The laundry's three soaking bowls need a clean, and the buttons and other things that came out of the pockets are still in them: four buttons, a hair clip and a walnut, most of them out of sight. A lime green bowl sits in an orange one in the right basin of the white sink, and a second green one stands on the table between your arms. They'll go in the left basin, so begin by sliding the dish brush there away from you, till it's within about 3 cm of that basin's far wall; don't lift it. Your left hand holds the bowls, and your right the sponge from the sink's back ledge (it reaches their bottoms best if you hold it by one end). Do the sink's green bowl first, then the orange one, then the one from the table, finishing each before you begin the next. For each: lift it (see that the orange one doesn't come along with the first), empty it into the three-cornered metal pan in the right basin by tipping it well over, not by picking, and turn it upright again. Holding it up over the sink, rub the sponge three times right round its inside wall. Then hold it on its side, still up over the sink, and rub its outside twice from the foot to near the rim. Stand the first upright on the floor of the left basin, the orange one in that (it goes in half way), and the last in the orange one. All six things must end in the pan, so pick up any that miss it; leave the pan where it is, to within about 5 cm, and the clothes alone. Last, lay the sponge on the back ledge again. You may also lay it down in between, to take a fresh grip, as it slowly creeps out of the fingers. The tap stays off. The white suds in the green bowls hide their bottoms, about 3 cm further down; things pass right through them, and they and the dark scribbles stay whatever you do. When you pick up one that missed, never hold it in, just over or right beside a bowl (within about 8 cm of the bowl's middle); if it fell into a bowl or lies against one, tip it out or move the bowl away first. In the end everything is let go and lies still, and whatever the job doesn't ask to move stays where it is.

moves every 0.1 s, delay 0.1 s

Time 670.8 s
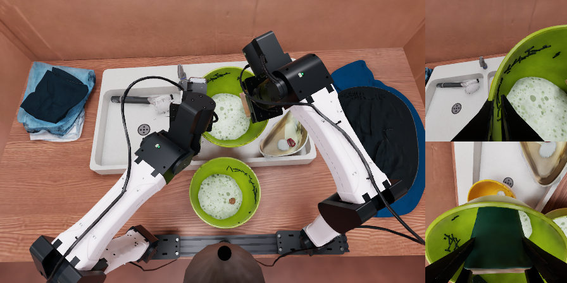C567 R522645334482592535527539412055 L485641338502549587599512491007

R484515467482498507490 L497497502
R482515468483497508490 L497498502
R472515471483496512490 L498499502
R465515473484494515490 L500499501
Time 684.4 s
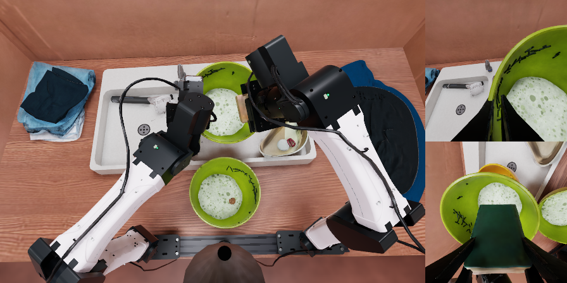C567 R518628324471584546519552417055 L483638339497545589599512497007

R483469480511495509490 L511503498503508509494
R481468485513496508490 L514500498507510512494
R480464488514495508490 L514500495509512517494
R483461490514495508490 L511501492510512522494
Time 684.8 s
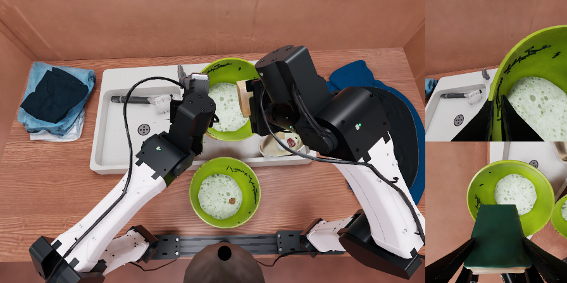C567 R518616321469571563514569429055 L486636340502538593598517491007

R484461498511494509490 L510497491512512523494
R483461504508492510490 L510496491513512524494
R483471516503489511490 L510498490512512525494
R482488528498487510490 L511501490511512526494
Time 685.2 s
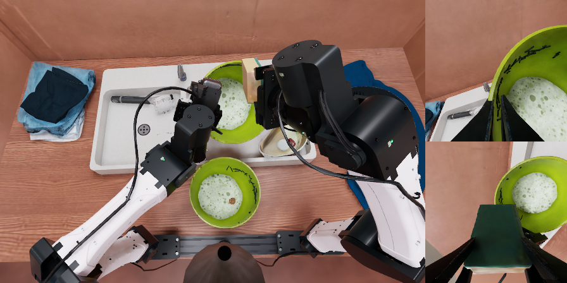C567 R520601324468557576505581441055 L490632340507522597593534485007

R476501521494484507490 L508504491508509521494
R471504520493480510490 L510505491507510520494
R471502520494478513490 L512504491508510519494
R473502519495479514490 L513503491508511517494
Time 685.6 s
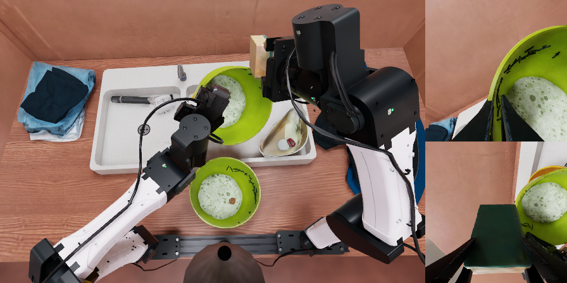C567 R525600336468556576499580440055 L492630339511512599584551484007

R469503516495478514490 L514504490508511517494
R467504511495478514490 L514505489507511517494
R468504510495479513490 L514506489506511516494
R468503506495479512490 L514506490505510514494
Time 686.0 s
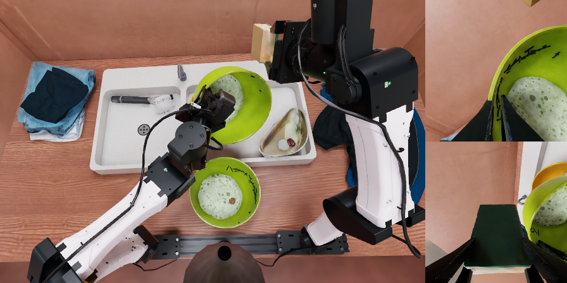C567 R527601345461555574494579439055 L494628337516504599576563485007

R468505503495480511490 L513506491505510513494
R468505500495481511490 L513506491505509511494
R469504498495481510490 L512506491505509511494
R470508499494482510490 L512506491505509510494
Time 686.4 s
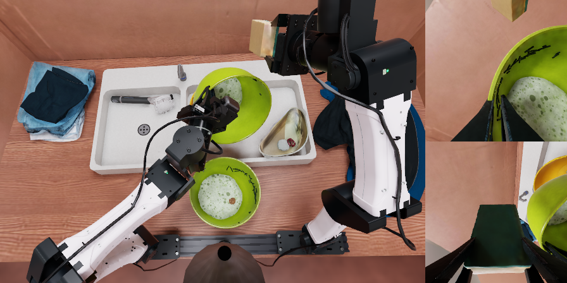C567 R527602349456554571492577437055 L496628336521500598569570485007

R470509500494482510490 L512506490504509510494
R471508498494482510490 L511506490504508510494
R470508497494483509490 L510506491503507508494
R469508497495484508490 L509506492502506506494
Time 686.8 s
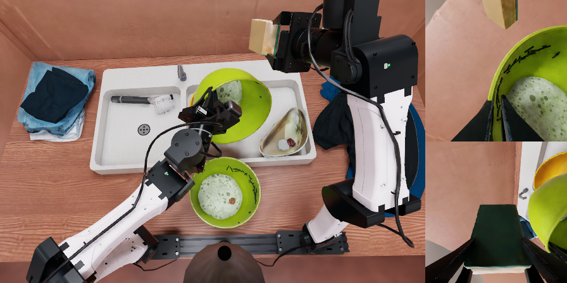C567 R528603350452554569491575435055 L498627336525497597564575486007

R468506495496484507490 L508507493501506505494
R470505494496485507490 L507507493500505504494
R470505494496485507490 L507507493500505504494
R471505494496485507490 L506507493500505503494
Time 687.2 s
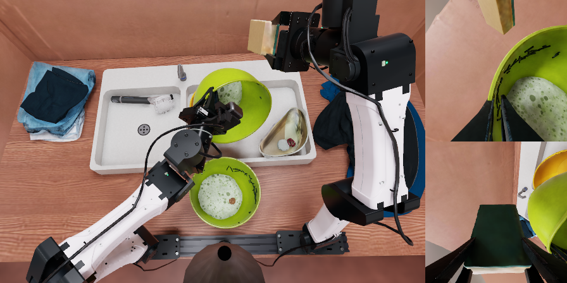C567 R527604351451554568491574434055 L498627335527496596562577486007

R473504494497486506490 L506505495500504502494
R478500493498488505490 L504503497500503501494
R482497491499490505490 L502501498
R485495491500492504490
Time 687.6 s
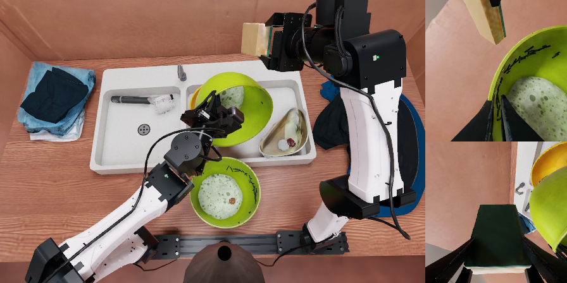C567 R524606352446555563493572431055 L500629334530497595560578483007

R490494492500494503490
R494495494501496502490
R498496497
R500499498
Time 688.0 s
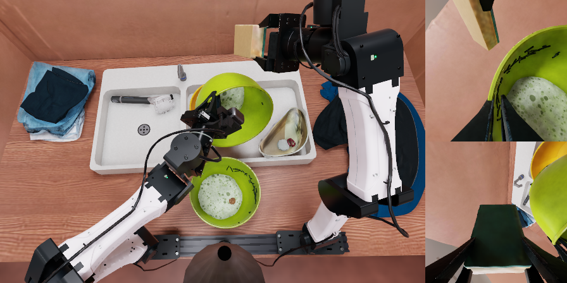C567 R521605350440554560495572431055 L500629334531497595560579483007

hold
hold
hold
R505511508494499504490 L504498497504503505494
R508522517489496508490 L509498494509507510494
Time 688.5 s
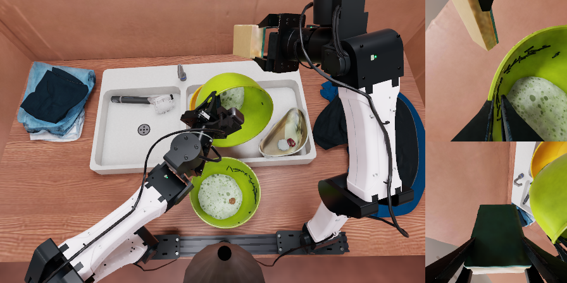C567 R520605350439553559495572430055 L500629333531497595560579483007

R507521517489496508490 L509499494508507510494
R507534519487497507490 L511501494507508512494
R505542517486496507490 L512501494508509513494
R508541514486497507490 L512498493509509513494
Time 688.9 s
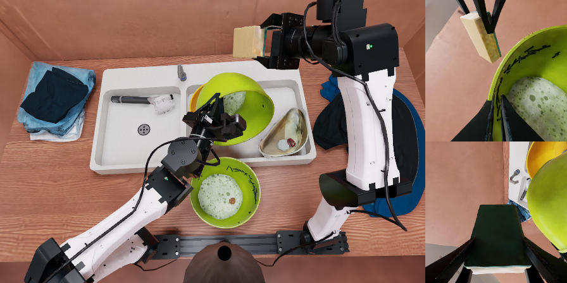C567 R522613355433554551494564424055 L502628331538492592552584486007

R509525507491498506490 L511499493509508513494
R506514504494499505490 L510499494509508513494
R502517490497499503490 L506500496507506509494
R499522478 L503500499504503506494
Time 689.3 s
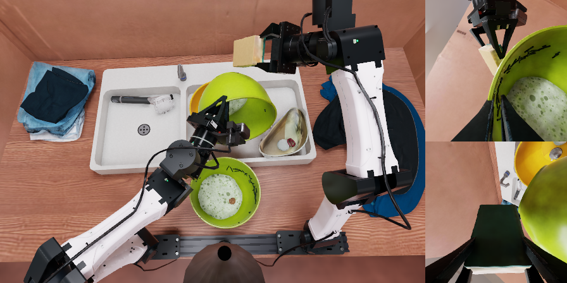C567 R523623358430556544493556417055 L506628329547488587541590490007

R501517475 L500501501502501504494
R505498474502502501490 L498499503
R505490473503502502490 L496497504
R507487466506503501490 L495497504
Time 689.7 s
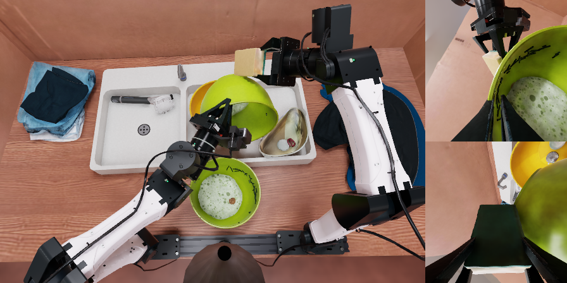C567 R524627353430554547492559420055 L508629328552488585538592489007

R508485459509504501490 L495497505
R507488462507504501490 L494497505501497500494
R505492459508504502490 L493497506501496499494
R504499459508505502490 L495496504500497499494
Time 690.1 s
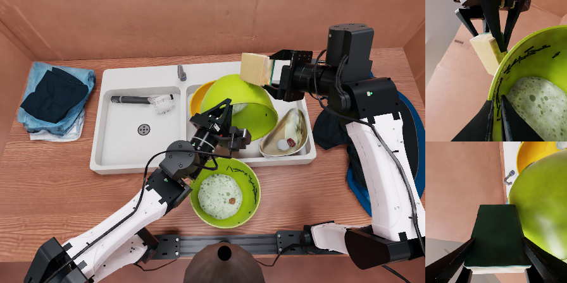C567 R527620342431545557489571430055 L508629328552489585536593490007

R505506465505506501490 L499497501
R506504464503506501490 L501496500
R506506463501505501490 L501496499
R505508474499505501490 L502496499
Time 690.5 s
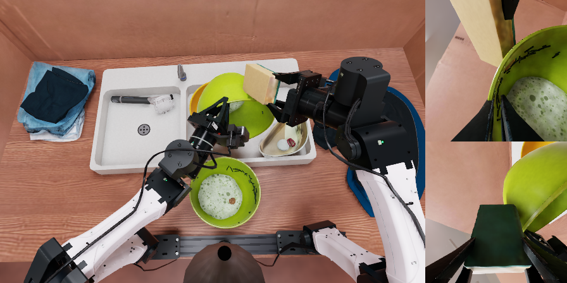C567 R528617328433537564486579441055 L506629329550489586536593491007

R503509484497504501490 L502496499
R503510493496504500490 L502496499
R507497504495503500490 L503496499
R512483512495502500490 L503496498
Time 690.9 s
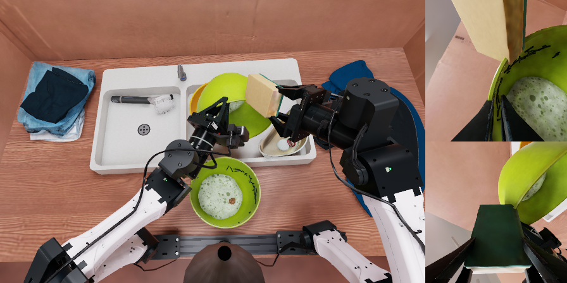C567 R528617322433535566485580442055 L506629329549489586536593491007

R511480514496502500490 L503496498
R505485526497500500490 L502498499
R500492533495498500490 L502503499
R499496540494498499490 L502504499
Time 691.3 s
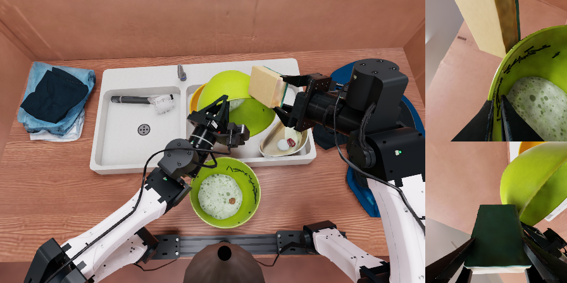C567 R530613327434539564485577437055 L506627329549488586538592492007

R497502542491497499490 L501504499
R497502542490497500490 L501504499
R497502543490496501490 L501503499
R499500532493497501490 L501504499
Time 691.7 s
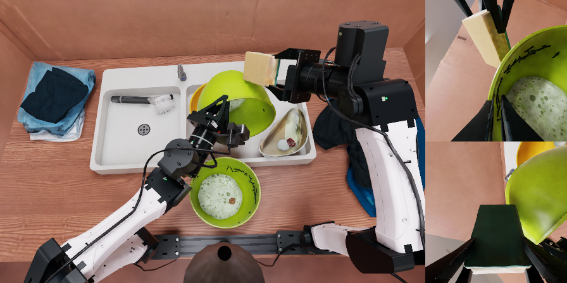C567 R528616341432548556489568427055 L506627329549488586538592492007

R497506530494497502490 L501503499
R494510529492498502490 L500503500
R493516534490498502490 L500503500
R495516529491499501490 L500503500
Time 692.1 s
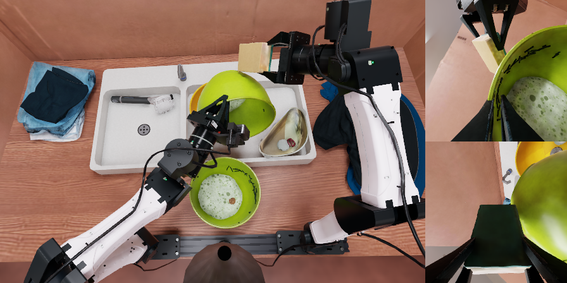C567 R525619351430553548491561421055 L506627329549488586538592492007

R495520507494499501490 L501503499
R495520487 L500503499
R497514482 L500503500
R500500476501501501490
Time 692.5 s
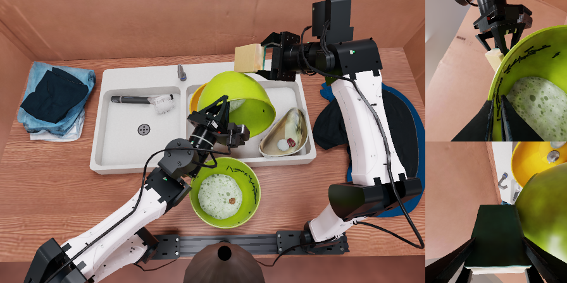C567 R524627355430555545492557418055 L506628329550488586537592491007

R502492474502501501490
R503488464506502501490
R504485456509503502490 L497500501
R503487459507502502490 L497500502
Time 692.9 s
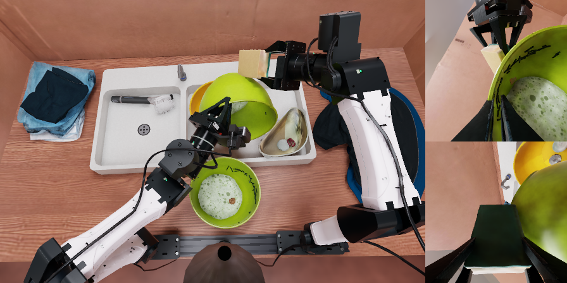C567 R526624349432551553490565425055 L508628328552489585537592490007

R502492456507503502490 L496499502501497500494
R502499459508504502490 L496499502
R503505463505505501490 L497501502
R504504461503504501490 L498500501
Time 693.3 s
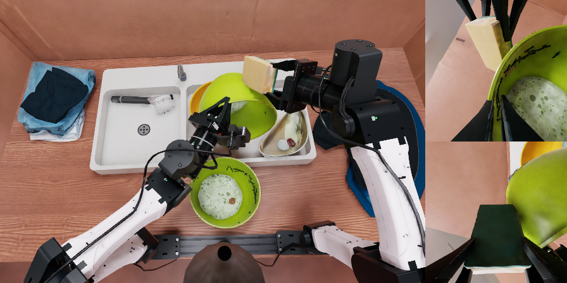C567 R528618335433540562487577437055 L507628328551488585537592490007

R505507462501504501490
R504509473498503501490
R502510483496503501490
R501512492495503501490
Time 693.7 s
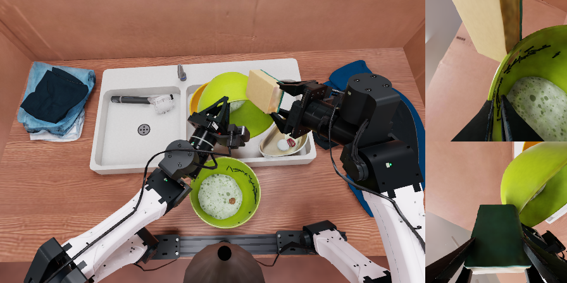C567 R529616324434534567486581444055 L506628329550488586537593492007

R506503499494503500490 L502500500
R509494503494503500490 L502500500
R510488506495502500490 L502500500
R509484509497502501490
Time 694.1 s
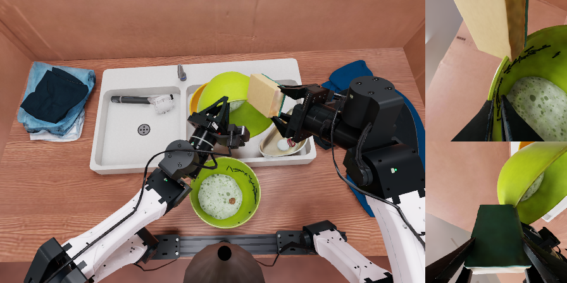C567 R529616322434537566485579441055 L506628329549488586537593492007

R508482508
R507481506
R507484505
R507486505
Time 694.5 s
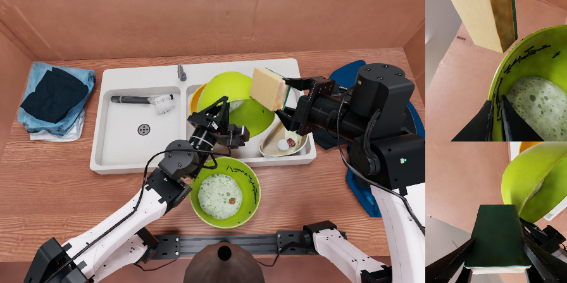C567 R531613323434538565484578439055 L506628329549488586537593492007

R507487506
R507487506
R507487505
R505490504
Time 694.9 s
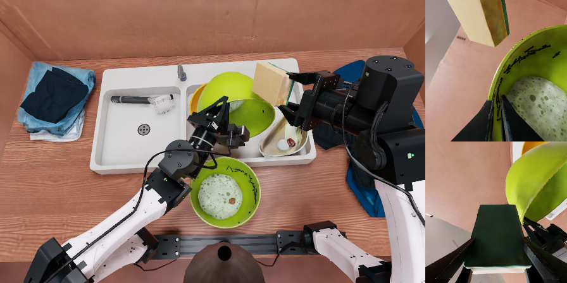C567 R532609324434538565484578439055 L506628329549488586537593492007

R504493503
R504495503
R504496503
R504496503
R504496503
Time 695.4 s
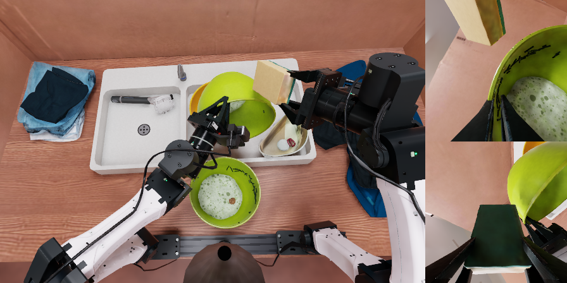C567 R532608324434537565484578439055 L506628329550488586537592492007

R504496503
R503497501
R501499501
hold
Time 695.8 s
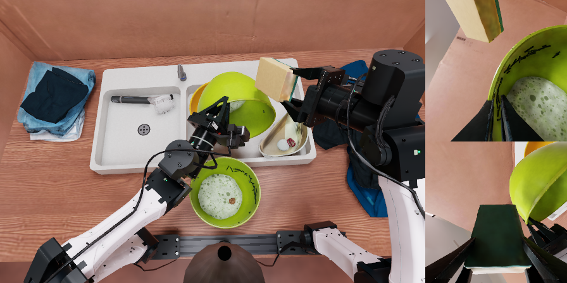C567 R533607325435537566484578440055 L506628329550488586537592492007

hold
R511499501500500499490 L487500504496497497494
R522499503501500498490 L474500508491495494494
R527500506503500496490 L462499510488493490494
R525501507505499493490 L457490507489492486494
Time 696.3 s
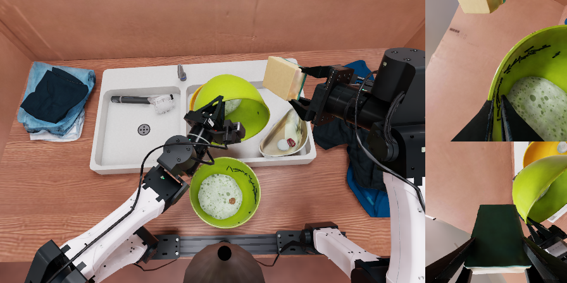C567 R539607326437539568483578439055 L502632332546496589537592485007

R517501505504498494490 L467484503493494486494
R516504507505498491490 L468486503492495486494
R518506509505499489490 L466492504490495486494
R518507510505499489490 L468494504491495487494
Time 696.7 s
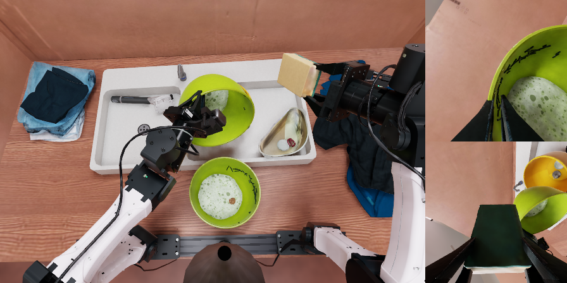C567 R546609329441541569488580442055 L489631336536503593548585478007

R520509511505500488490 L468492503492495486494
R522510511505500487490 L466493504490495486494
R520509509504500488490 L469494503491495487494
R523509509504500487490 L469494503492495487494
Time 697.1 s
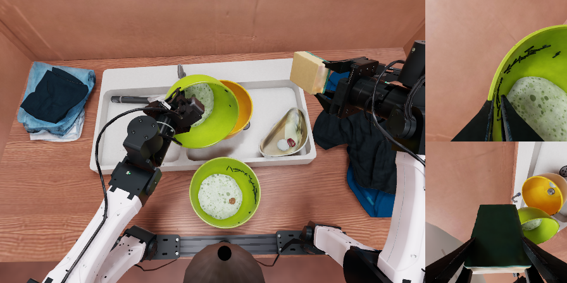C567 R553612332446545571496583444055 L476632339528513595560576473007

R525511510504501486490 L468496503491495487494
R524510509504501486490 L470498502491495488494
R525511508503501485490 L471501502491496488494
R528513508502501485490 L470506504490496487494
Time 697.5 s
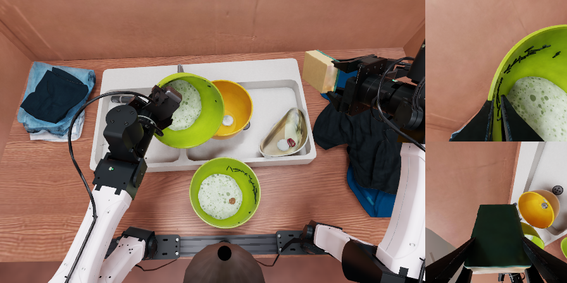C567 R560614335452549573505585447055 L463633342521521596570565471007

R527512508503501485490 L472509505490496488494
R528513507502501485490 L473515506489496488494
R528513506501501484490 L473520505488497489494
R529514505501501485490 L472521505488496489494
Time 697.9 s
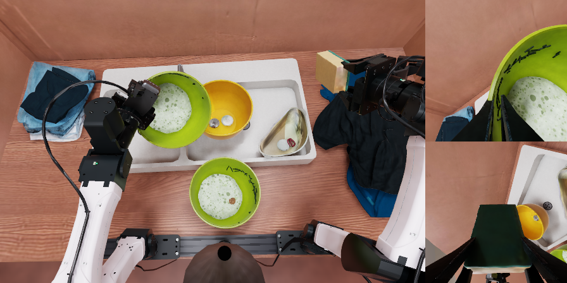C567 R569618337459553574516584449055 L451636344515530594579553470007

R530513505501501485490 L473523505489496489494
R530513503500500485490 L474524504489496489494
R530515502499500485490 L473526504489496489494
R522511502499500488490 L484518502492499491494
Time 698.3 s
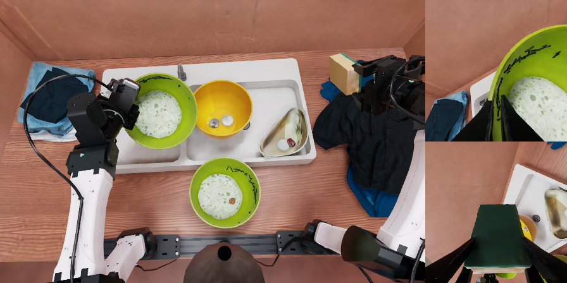C567 R577622338466557574526582449055 L439644346511541591587541471007

R521510501499500488490 L485519502492499491494
R523510500499499487490 L482521502491498491494
R529512500499500486490 L474527504490496490494
R523510500499500489490 L483522502492497492494
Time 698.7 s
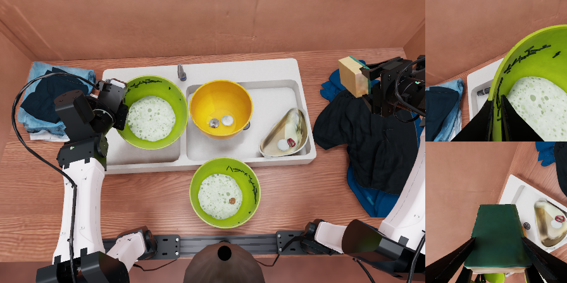C567 R584624338472561574535578449055 L430650347510549587591531473007

R520510499498499490490 L484522501491498491494
R520510498498499490490 L482522501491498491494
R523511499498499489490 L474527503490496490494
R518509499498500491490 L483524501492497492494
